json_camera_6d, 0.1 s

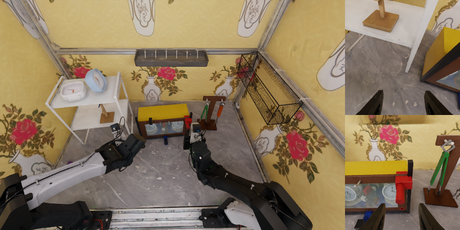R 92 82 739, -12 -65 75, 99 -7 10, 46. L -239 121 720, -32 -27 91, 91 -37 21, 60. Camera 801, 1 -65 -76
{"right": {"position": [0.092, 0.082, 0.739], "rotation": [0.014, -0.757, -0.653, 0.992, -0.069, 0.102], "gripper": 0.046}, "left": {"position": [-0.239, 0.121, 0.720], "rotation": [-0.278, -0.891, -0.358, 0.906, -0.367, 0.211], "gripper": 0.060}}

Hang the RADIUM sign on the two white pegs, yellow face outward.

{"right": {"position": [0.091, 0.090, 0.745], "rotation": [0.000, -0.770, -0.638, 0.993, -0.078, 0.094], "gripper": 0.046}, "left": {"position": [-0.310, 0.170, 0.728], "rotation": [-0.443, -0.870, -0.214, 0.806, -0.492, 0.329], "gripper": 0.070}}
